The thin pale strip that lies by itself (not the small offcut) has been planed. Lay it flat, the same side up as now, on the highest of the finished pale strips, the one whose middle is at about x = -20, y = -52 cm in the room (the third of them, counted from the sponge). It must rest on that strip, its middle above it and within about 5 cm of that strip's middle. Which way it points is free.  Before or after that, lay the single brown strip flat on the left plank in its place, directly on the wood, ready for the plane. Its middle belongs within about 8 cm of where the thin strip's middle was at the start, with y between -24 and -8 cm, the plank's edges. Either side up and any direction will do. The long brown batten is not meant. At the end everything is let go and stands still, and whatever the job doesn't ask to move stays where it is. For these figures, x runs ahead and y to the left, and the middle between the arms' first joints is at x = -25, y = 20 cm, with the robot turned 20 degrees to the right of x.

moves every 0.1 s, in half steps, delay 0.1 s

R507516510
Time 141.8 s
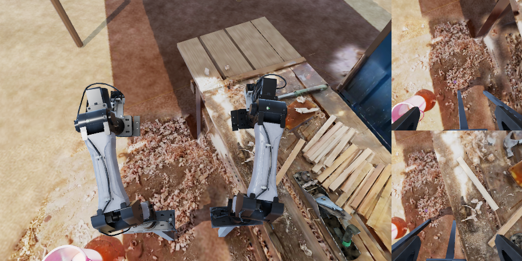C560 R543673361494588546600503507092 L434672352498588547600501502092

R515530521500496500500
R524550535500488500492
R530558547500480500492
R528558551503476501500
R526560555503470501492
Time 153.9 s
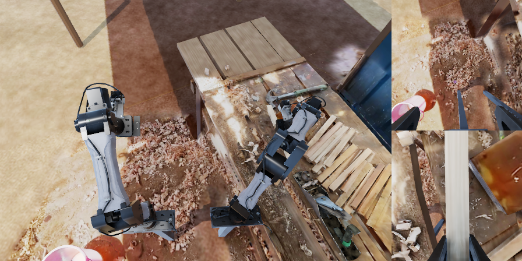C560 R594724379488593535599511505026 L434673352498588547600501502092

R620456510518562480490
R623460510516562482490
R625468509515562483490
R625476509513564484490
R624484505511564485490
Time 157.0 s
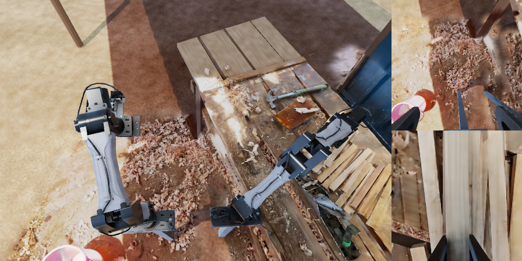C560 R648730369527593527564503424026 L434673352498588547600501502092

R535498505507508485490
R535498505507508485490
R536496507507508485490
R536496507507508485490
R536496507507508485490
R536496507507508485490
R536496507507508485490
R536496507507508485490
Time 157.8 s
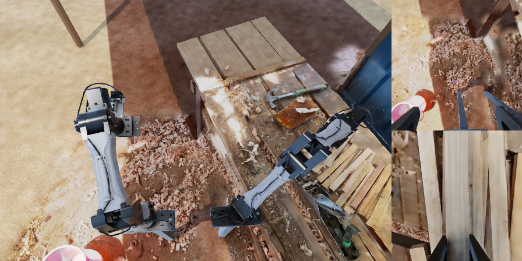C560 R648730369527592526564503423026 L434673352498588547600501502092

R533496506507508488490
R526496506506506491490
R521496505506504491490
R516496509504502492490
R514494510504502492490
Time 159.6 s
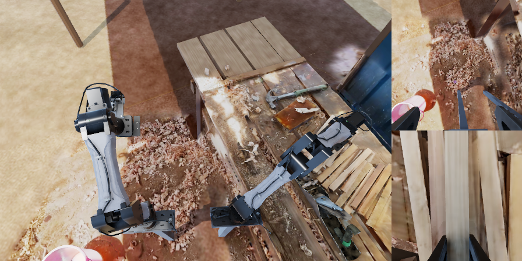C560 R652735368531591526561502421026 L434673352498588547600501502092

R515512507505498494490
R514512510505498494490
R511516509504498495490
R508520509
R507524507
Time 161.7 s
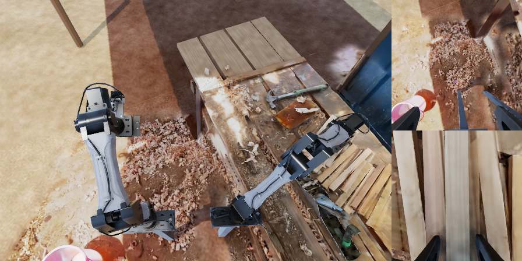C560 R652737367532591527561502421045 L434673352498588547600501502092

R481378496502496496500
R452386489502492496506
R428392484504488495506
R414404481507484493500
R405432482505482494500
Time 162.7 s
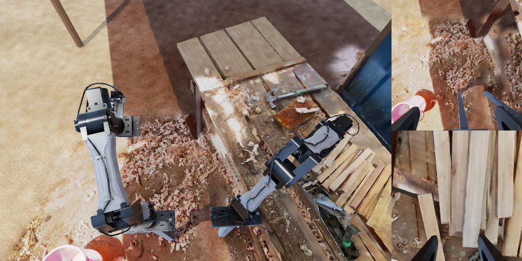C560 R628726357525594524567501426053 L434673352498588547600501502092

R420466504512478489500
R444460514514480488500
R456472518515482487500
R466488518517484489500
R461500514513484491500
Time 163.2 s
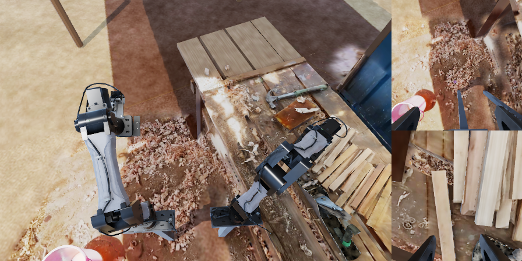C560 R616728353524594525572501431055 L434673352498588547600501502092

R465494519515484490500
R475482527517484489500
R488470528518486488500
R493470529517488489500
R494474526517490489500
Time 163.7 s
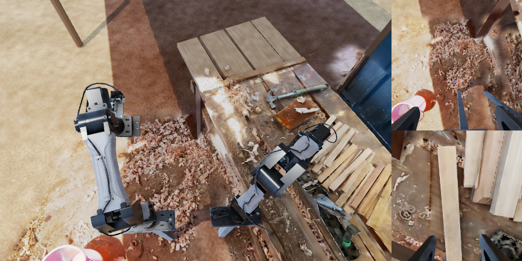C560 R611733352522594526574501433055 L434673352498588547600501502092

R491480526515490490500
R490480524515490490500
R492478527515490490500
R492478527515492490500
R495474528515492490500
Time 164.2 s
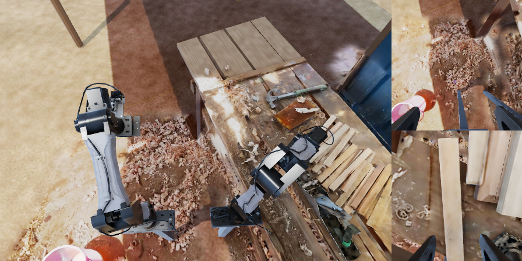C560 R609737351522594526575501434055 L434673352498588547600501502092

R496470527515492490500
R499466527515492490500
R500464524513492491500
R498464526513492491500
R497464524513492491500
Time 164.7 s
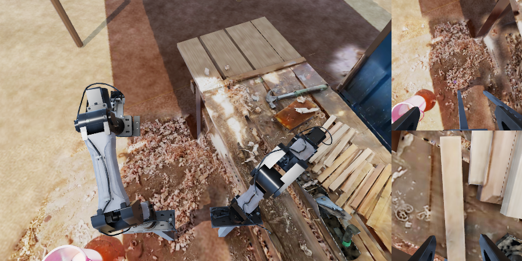C560 R609737352523594527575501434055 L434673352498588547600501502092

R497464524513492491500
R497464524513492491500
R497464524513492491500
R497466524513492491500
R499470523512494492500
R500482514508496497500
R500492510
R498494508
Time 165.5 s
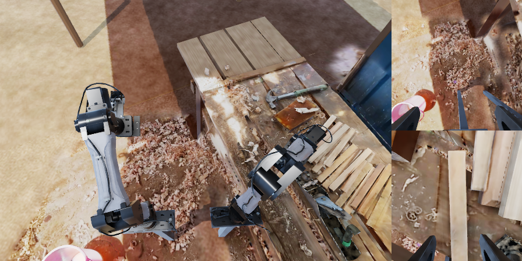C560 R609734354525592531576501435055 L434673352498588547600501502092

R500494507
R500494507
R500494507
R500494507
R500494507
R499494506
R501494504
R502494503
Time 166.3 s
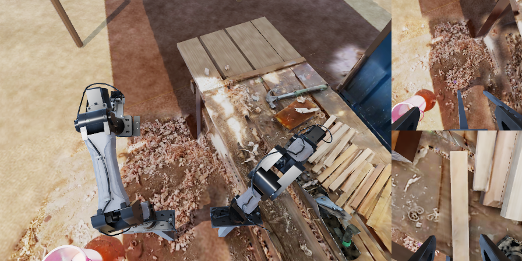C560 R608733354524591532577502436055 L434673352498588547600501502092

R502494503
R502494503
R502494503
R502494503
R505500504
R507506503501498497500
R508512504
R509518503
R509524503
R507528500498498501500
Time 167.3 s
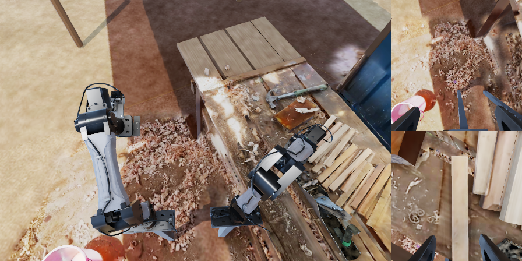C560 R609733355526590534578501437055 L434673352498588547600501502092

R505534497
R503542493
R500550493496500505500
R500554493495500506500
R499556491495500506500
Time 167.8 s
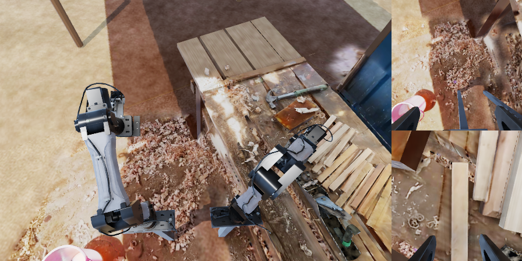C560 R610734356527590536579501438055 L434673352498588547600501502092

R499548491495500506500
R498546489495502506500
R498548489495502506500
R497554488496502508500
R495558486496502508500
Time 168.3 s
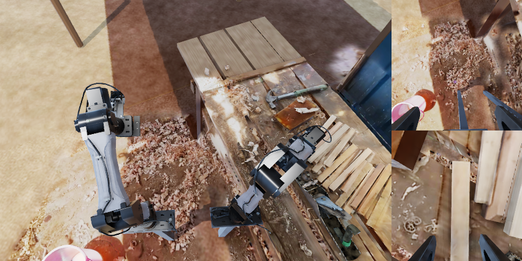C560 R611737357527589536579501439055 L434673352498588547600501502092

R495556486495502506500
R498552487495502506500
R499552488496502505500
R498552487495502506500
R497554485495502506500
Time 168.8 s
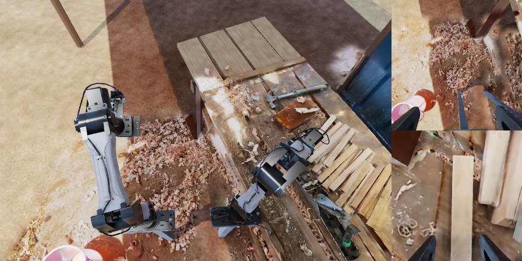C560 R610741357526589536579501439055 L434673352498588547600501502092

R497554485495504506500
R497554485495504506500
R497554485495504506500
R497554485495504506500
R500500500500500500500
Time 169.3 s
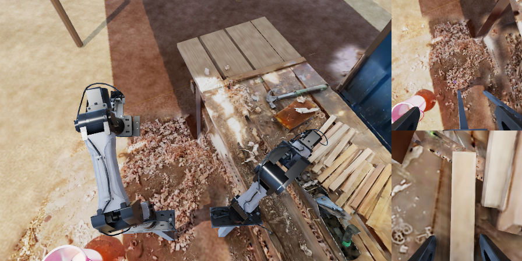C560 R611743358527589537580501439055 L434673352498588547600501502092

R500500500500500500500
hold
R501502494
R501502494498502501460
R501502494498502501460
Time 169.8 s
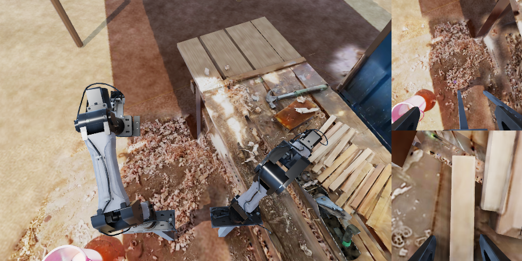C560 R611743358527589538580501440037 L434673352498588547600501502092

R501502494498502501473
R501504494498502501484
R501502494498502501484
R501502494498502501484
R499502496
R501502494
R501502494
R501502494
R501502494
R499502496
R499502496
R499502496
R501502494
R501502494
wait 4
R499478498
R499456498
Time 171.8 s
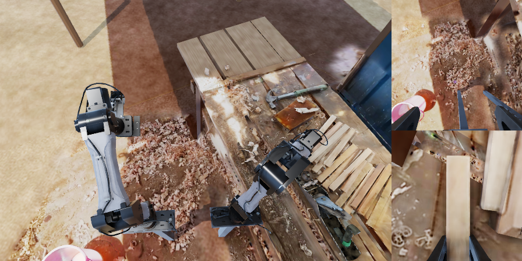C560 R611743358527589537580501440026 L434673352498588547600501502092

R496412501
R498376504
R475370520503488498490
R444390531500476500490
R418442536496460505490
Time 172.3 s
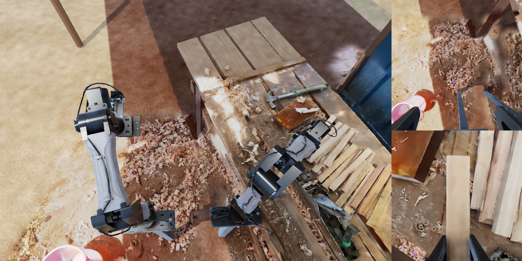C560 R611722361529587540582500442026 L434673352498588547600501502092

R412480538493450507490
R419498538495446506490
R423498543498444504490
R426494551503442501490
R426494555503440501490
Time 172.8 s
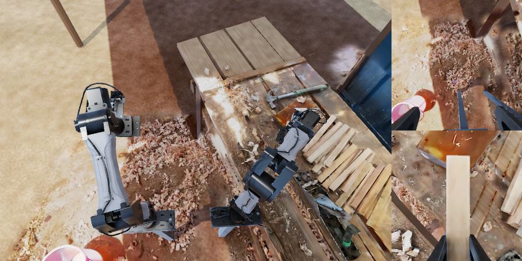C560 R594720368512590543595501470026 L434673352498588547600501502092

R428496554503440501490
R429498556504440502490
R426506555502440503490
R424516552499440506490
R423518550499440506490
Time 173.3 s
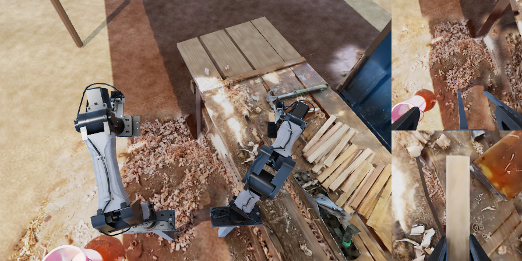C560 R581718378498589546600500505026 L434673352498588547600501502092

R423516550499440506490
R422514549499440506490
R420514550499440506490
R418516546497440507490
R418518544497440507490
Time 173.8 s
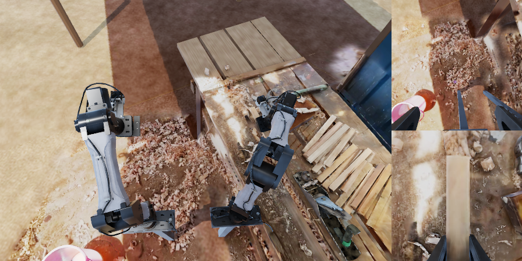C560 R566718388482589543592499539026 L434673352498588547600501502092

R419524541496440508490
R419528538495440506490
R423548536495444506490
R424566530493446507490
R439566520494458509490
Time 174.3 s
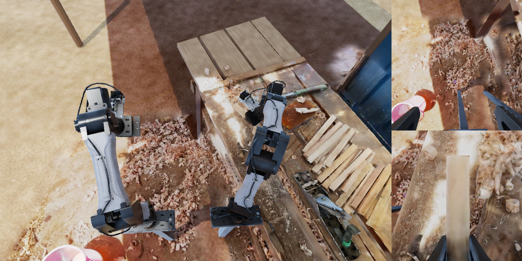C560 R553722396470589534574499568026 L434673352498588547600501502092

R457574512496472508490
R472572509498482508490
R478574507500488507490
R478582503497490507490
R478578500496492508490
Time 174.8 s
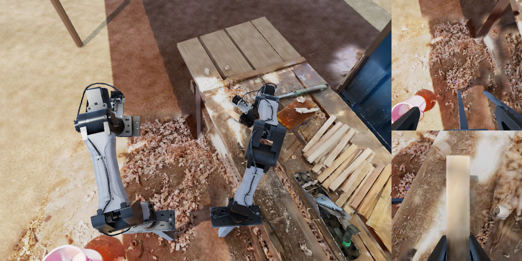C560 R549732397466589530566500575026 L434673352498588547600501502092

R479558502497494507490
R481552504498494508490
R481550501497494507490
R482554498496494508490
R479558495494494509490
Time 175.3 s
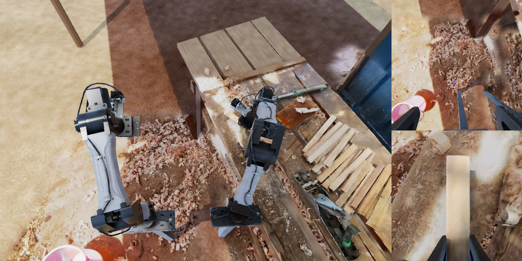C560 R549736398466589530566499575026 L434673352498588547600501502092

R479558495494494509490
R478556493496494508490
R480552492496496508490
R480546492496496508490
R479538495496496508490
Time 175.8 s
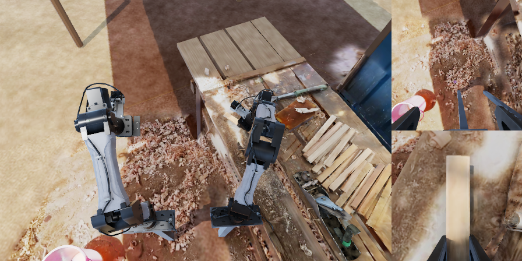C560 R549740398466589530566499576026 L434673352498588547600501502092

R481536496496496508490
R481536494494496509490
R480536492494496509490
R480536492494496509490
R480536492494496509490
R480536492494496509490
R480536492494496509490
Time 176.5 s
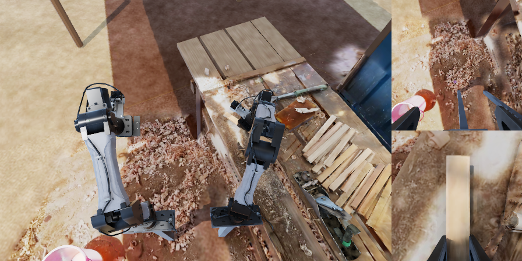C560 R549740399466589531565499576026 L434673352498588547600501502092

R482532491493496507490
R485520493496496505490
R491510497
R491510497
R491510497
R491510497
R491510497
R491510497
R491510497
R491510497
R491510497498498504529
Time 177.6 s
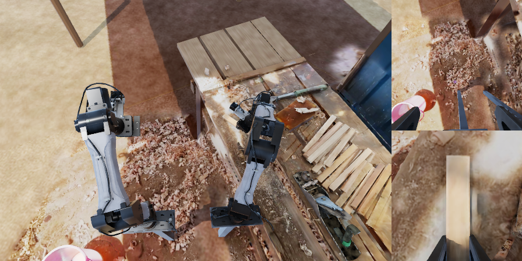C560 R548743398464589529565502576027 L434673352498588547600501502092

R492510496498498504529
R494510495497498502521
R502510489493500497500
R507510488492502496500
R509510489494502495500
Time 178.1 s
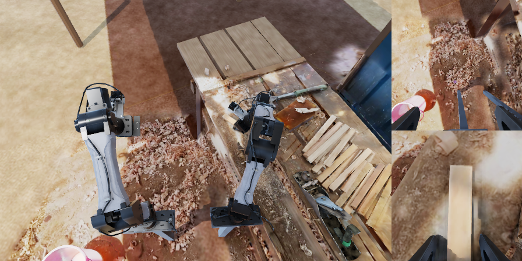C560 R545743399460586530563502578054 L434673352498588547600501502092

R511490488493504493500
R511470488493504493500
R518432483490504492500
R523396477488504489500
R538364474491504487500
R550348466493504483500
R549358459494504485500
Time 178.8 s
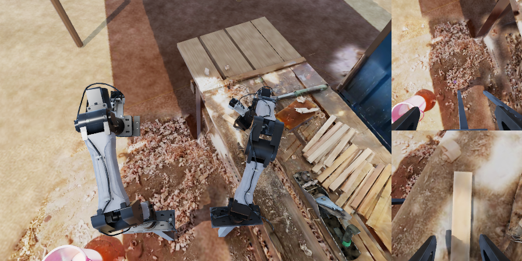C560 R545733399459588525561506579054 L434673352498588547600501502092

R550374456497506485500
R541410457495508486500
R533436463495506486500
R528446474498506487500
R529446482503506486500
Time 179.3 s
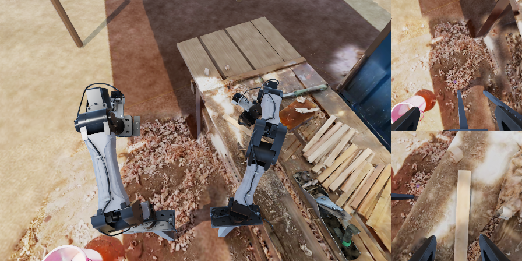C560 R548724395460589522561508579054 L434673352498588547600501502092

R530444487505506487500
R531444489505508487500
R531444489505508487500
R531444489505508487500
R531444489505508487500
R531444489505508487500
R531444489505508487500
R528448491507506488500
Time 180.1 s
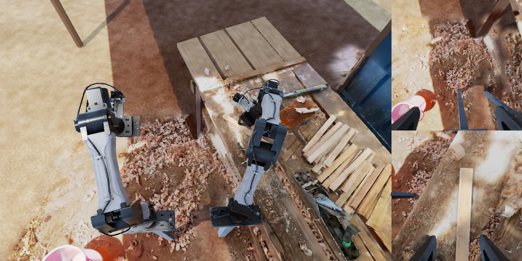C560 R550722394462590522562507578054 L434673352498588547600501502092

R517462493504506492500
R507482495
R502500496
hold
hold
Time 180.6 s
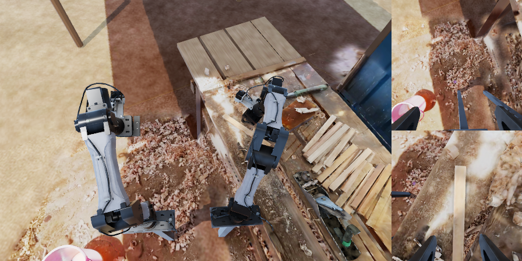C560 R552717393465590525563503578054 L434673352498588547600501502092

hold
hold
hold
hold
hold
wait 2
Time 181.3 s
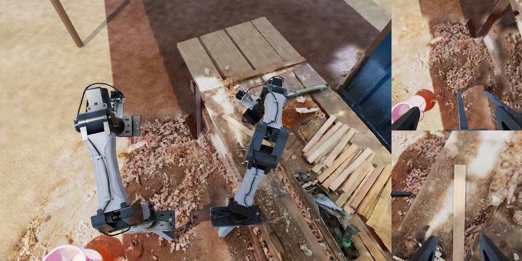C560 R552717393466591525564503577054 L434673352498588547600501502092

hold
hold
hold
hold
hold
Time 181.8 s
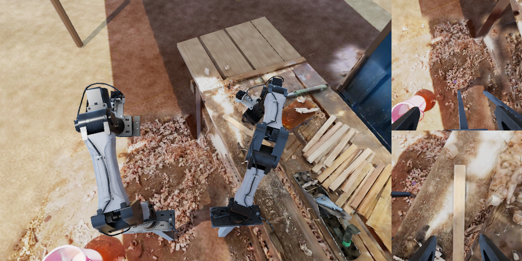C560 R552717393466591525564503577054 L434673352498588547600501502092

done
